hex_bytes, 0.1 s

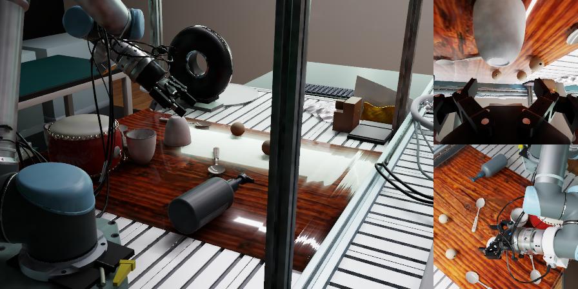R -72 413 1313, 76 62 -19, 25 0 97, 89. Camera 507, 0 37 93, 100 0 0

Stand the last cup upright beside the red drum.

800800800800800800000
